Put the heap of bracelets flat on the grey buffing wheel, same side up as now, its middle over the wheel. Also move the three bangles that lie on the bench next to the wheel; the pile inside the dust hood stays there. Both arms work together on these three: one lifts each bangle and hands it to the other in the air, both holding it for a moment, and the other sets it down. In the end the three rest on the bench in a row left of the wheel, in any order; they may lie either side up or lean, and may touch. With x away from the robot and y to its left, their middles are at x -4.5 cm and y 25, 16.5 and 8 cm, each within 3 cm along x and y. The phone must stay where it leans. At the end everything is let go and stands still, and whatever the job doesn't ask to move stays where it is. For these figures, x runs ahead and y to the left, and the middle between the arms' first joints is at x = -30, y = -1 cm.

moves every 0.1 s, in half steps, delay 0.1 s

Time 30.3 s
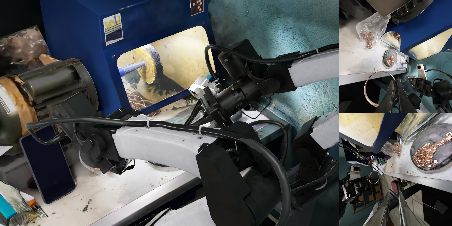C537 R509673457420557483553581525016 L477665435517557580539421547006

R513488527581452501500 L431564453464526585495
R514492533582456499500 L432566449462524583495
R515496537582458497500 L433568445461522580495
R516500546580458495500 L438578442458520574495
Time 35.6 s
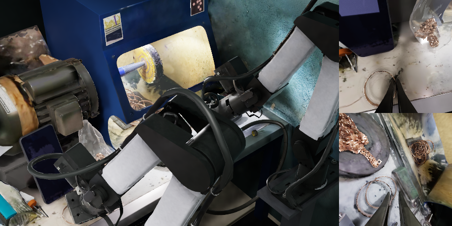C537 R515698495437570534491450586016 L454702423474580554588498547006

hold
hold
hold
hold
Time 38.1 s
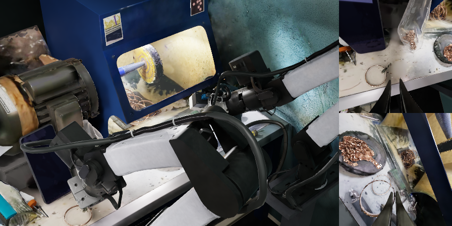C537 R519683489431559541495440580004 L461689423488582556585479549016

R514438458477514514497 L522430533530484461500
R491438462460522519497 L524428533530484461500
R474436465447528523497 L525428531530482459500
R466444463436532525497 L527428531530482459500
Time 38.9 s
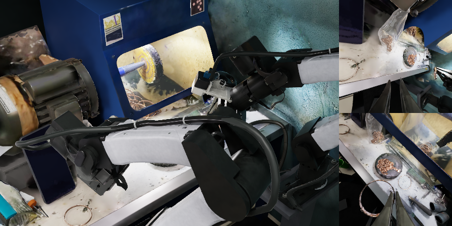C537 R519676474432571521516486598004 L472677429512569572560437550018

R455452445420530528497 L530426526527484454500
R451454446420532528497 L532426524527484454500
R446456449420532528497 L534428525527486454500
R444456453419534530497 L534428525525486454500
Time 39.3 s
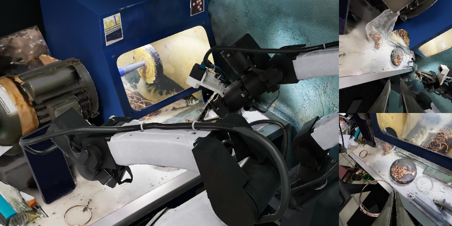C537 R514673467427568505530525592004 L477670432519556580541421546019

R445464455418536527497 L539436521524488449500
R451476454414536523497 L545444519522488447500
R458492454412534516497 L548452515519490442500
R459494456412536516497 L550456513515490440505
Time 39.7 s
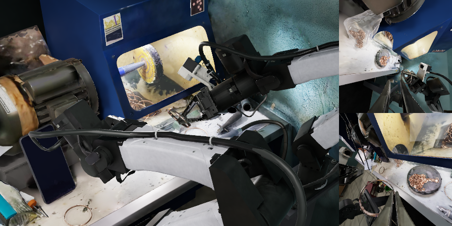C537 R503668462415553496534561572004 L481660436522540589524409535019

R461494458412536516497 L548458513516490438505
R466498465414534513497 L545464510511490439500
R468502476419534507497 L541470508507490438500
R476504487436530502497 L529480505504492448500
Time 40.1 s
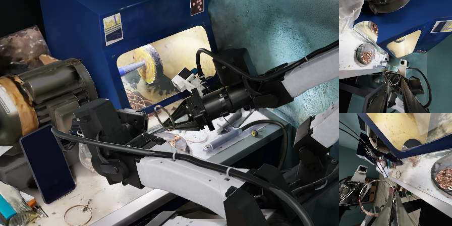C537 R495666453408538488531587538004 L488652439525523594504403523023

R485504495451528501497 L520490502500492457500
R493502505469522500497 L508498501496494469500
R498504510482516499497 L504500501495494481500
R500502512490512498497 L500500500496496489500
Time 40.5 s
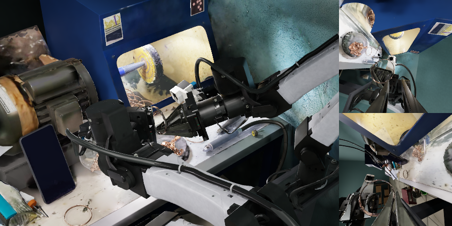C537 R493667450407534489532594514004 L491649440527516595486403521023

R500500510496508499497 L500500500497496493500
R501498508498506500497
R501498506
R501498506
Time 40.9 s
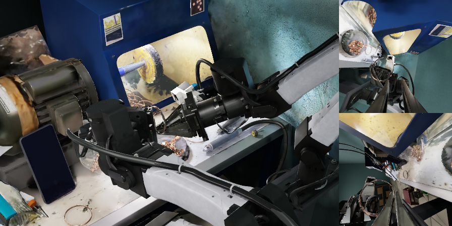C537 R493668451407534490533594510004 L491649440527516595483404522023

R501498504
hold
hold
hold
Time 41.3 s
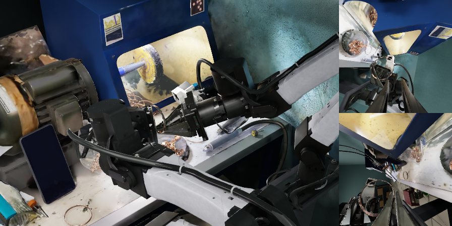C537 R493668451406535492534594510004 L491649440526517595482404522023

hold
hold
hold
hold
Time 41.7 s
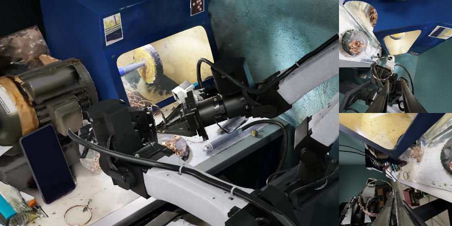C537 R493668451406534492533594510004 L491649440526517595482404522023

hold
L501504508502502498500
L501508516505504497500
L500518531504506491500
L499530540501506484500
L501530541499504484500
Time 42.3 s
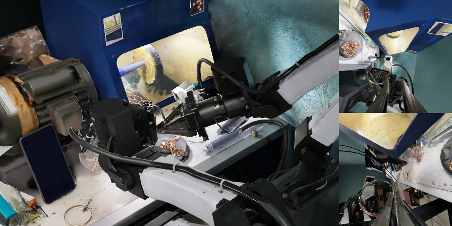C537 R493668451406534492533594510004 L492649443530511595484403517023

L501528537495502483500
L501518527496500487500
L499514518496498491500
L496510509497496495500
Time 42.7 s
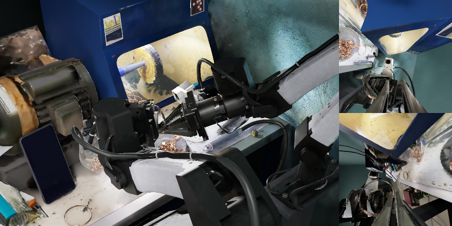C537 R493668451406534492533594510004 L493652449534510594479404517023

L497506506
L495504503
L496504501
L496504501
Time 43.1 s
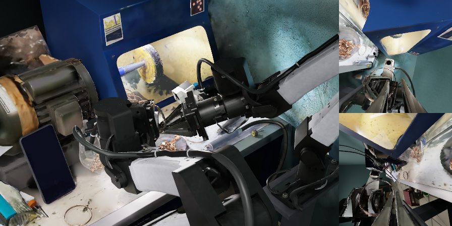C537 R493668451406534492533594510004 L493652449533510594478404518023

L498504502
L498504502
hold
hold
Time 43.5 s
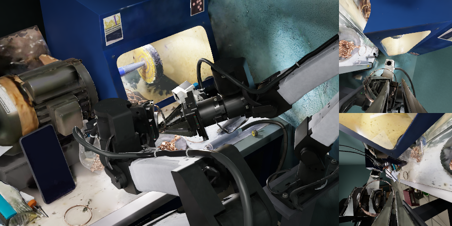C537 R493668451406534492533594510004 L493653450532510594477404518023

hold
hold
L502500502
L503500505
L505500507
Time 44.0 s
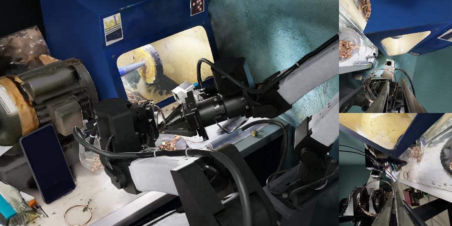C537 R493668451406534492533594510004 L493653450532510594477404518023

L504500509
L501498506
L499498504
L498496502500500500477
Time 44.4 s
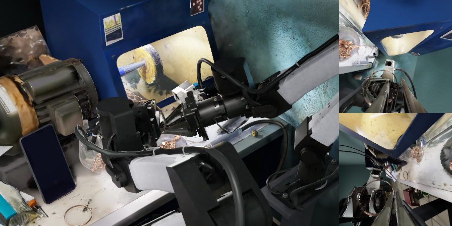C537 R493668451406534492533594510004 L493653451533510594477404518023

L500496502500500500477
L500496502500500500494
L500496502500500500495
L500496502500500500495
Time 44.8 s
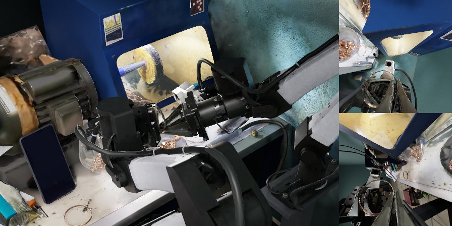C537 R493668451407535492534594509004 L493653451532510594477404518006

L500496502500500500495
L500496502
L500496502
L500496500
L500496500
L500496502
L500496502
L500494500
L500494500
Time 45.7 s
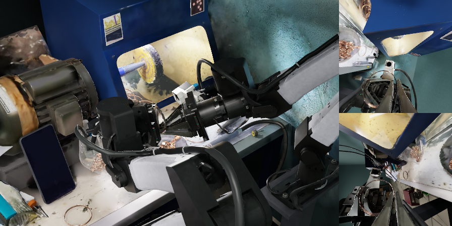C537 R493668451407535492534594509004 L493653451532511594477404519006

L500496500
hold
hold
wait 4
R500498500502500502514
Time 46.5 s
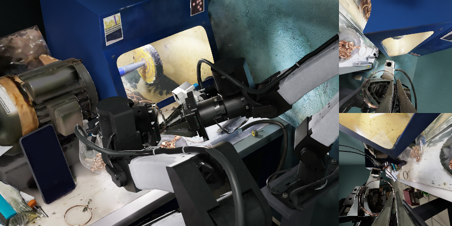C537 R493668451407535492534594509004 L493653451532511594477404519006

R500498500502500500513
R500500500500500500509
hold
hold
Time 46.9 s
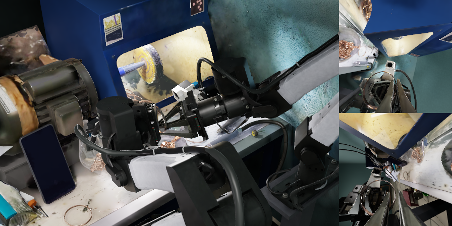C537 R493667451406533492532594512016 L493653451531511594476405519005

hold
R508502501 L499498496
R516498503 L498498491
R526496505503496496500 L493506482496504509496
R535498507509490494500 L489512473494506521496
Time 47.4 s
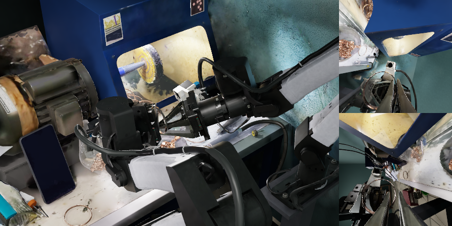C537 R494667451407535492534593511016 L493654451532512594475405521005

R537502509526478491500 L481514472492510543496
R533498506538464491500 L478516474491516561496
R525490507549452491500 L474520477492522576496
R517478507556444494500 L469526480492526588496
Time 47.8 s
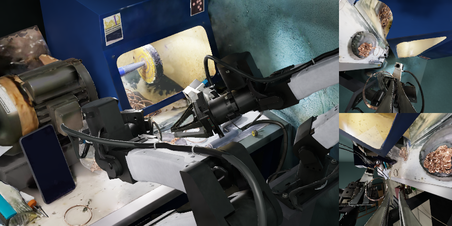C537 R503673455413549490546586521016 L490659446532530590486407535005

R513476508562438497500 L467534482491528592496
R513484508564436496500 L459542482486526595496
R514488513564436496500 L453546481483522594496
R513488517566436496500 L451550479479522594496
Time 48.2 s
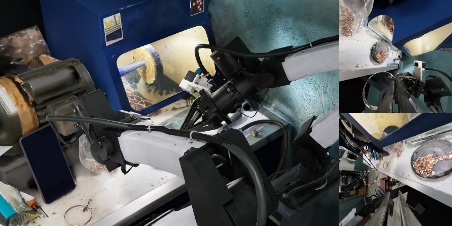C537 R508673457424563482547571553016 L487665442529550582525413543005

R512492523564438494500 L451554477475520591496
R513496529564440494500 L452554475473520589496
R517502540567442492500 L452556473470518586496
R520508544567444488500 L451558469466516585496
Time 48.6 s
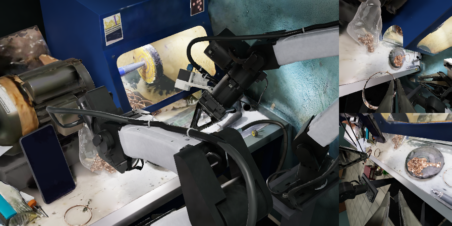C537 R512674459437575480532549581016 L481672439513567573562437547005

R525512551568446486500 L454562465467514581496
R526514556566446486500 L454570461465512577496
R530516558564448483500 L460580462468508563496
R532516559564446481500 L464584465472504550496
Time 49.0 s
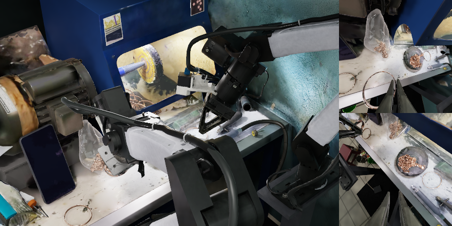C537 R517676464449585489511519598016 L476679438492576565584471545005

R532516557563448479500 L471584468478500532496
R532516559561450479500 L481584472480500519496
R524522555550458481500 L491572474484500509496
R519530550542466481500 L498560475487500506496
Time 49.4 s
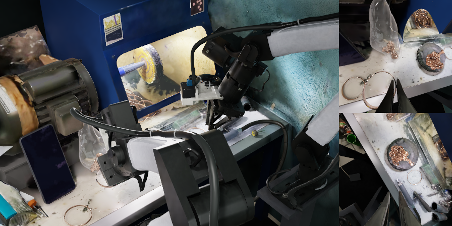C537 R521679471459591504486489598016 L471688437480577560588487546005

R506544544527478487500 L500544476489500504496
R501558537515486486500 L500534478489500502496
R497558530506492491500 L502528478491500502496
R496554524501496492500 L502526480491500502496
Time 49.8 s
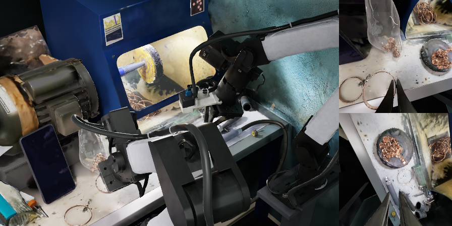C537 R520684478461591514473474593016 L471691436479578559588489546005

R497542516497498493500 L502524480491500502496
R500534510497498495500 L502524480491500502496
R501522504 L501520484493500503496
R504516501 L500512490
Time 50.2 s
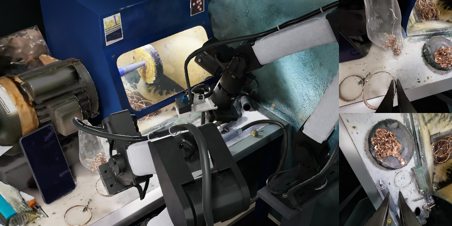C537 R519689481463592515472474592016 L471693435479579557588490546005

R504514499 L499504496
R504514499
R504514499
R504514499494502497500
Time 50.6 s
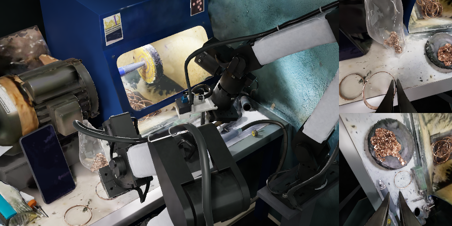C537 R519689481463592515471473592016 L471694434478580556588492546005

R503512496
R501506496
hold
hold
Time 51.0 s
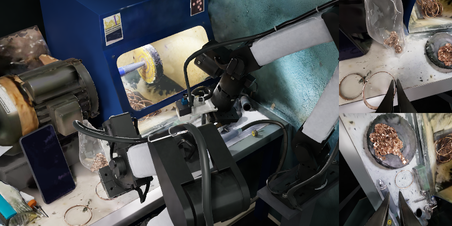C537 R519690481464592514471475592016 L471694434478580556588492546005

hold
R494506501 L500506502
R489514504 L499512506
R484524509 L497528508
R483532513 L497540508
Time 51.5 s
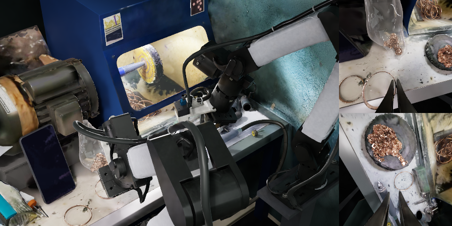C537 R518692482464592514471475592016 L471695435477578558589492546005

R488536510 L500542502494500497496
R495538505 L503538496495500495496
R498532502 L503526496
R500528500 L503520496
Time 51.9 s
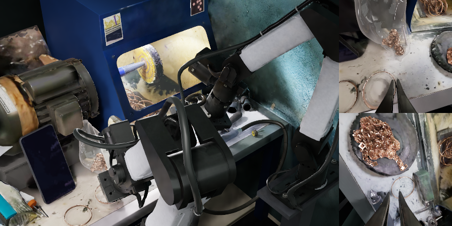C537 R516698484464592514472475593016 L470700436477579557588492546005

R500518500 L502512498
R500514498 L502508498
R500506500 L502504498
L502504498
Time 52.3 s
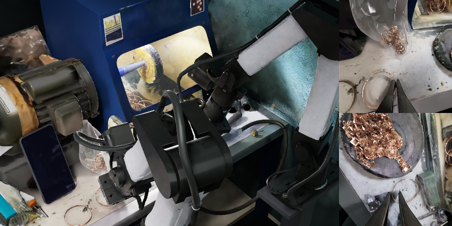C537 R516701484464592513472475593016 L470702436478579557588492546005

L502504498
L500504498
hold
hold
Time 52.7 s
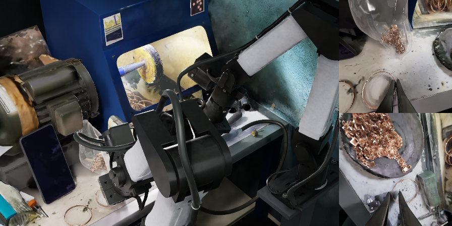C537 R516701484464592513472476593016 L470702436478580556588492546005

hold
hold
hold
hold
hold
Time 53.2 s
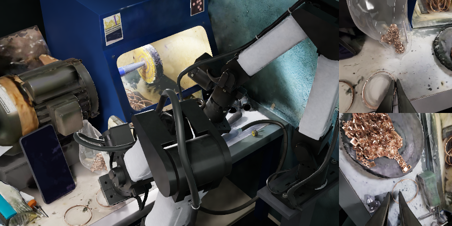C537 R516701484464592513472476593016 L470702436478580556589492546005

hold
R500502498500500500484 L500500500500500502514
R500502498500500500484 L500500500500500502510
L500500500500500502507
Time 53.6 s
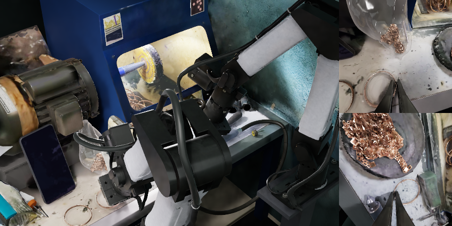C537 R515701484464592513471476593003 L470702436479580556589492546012

hold
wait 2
R500496500 L500496500
R500492500502500500498 L498492500
R500484500506500503498 L498482500
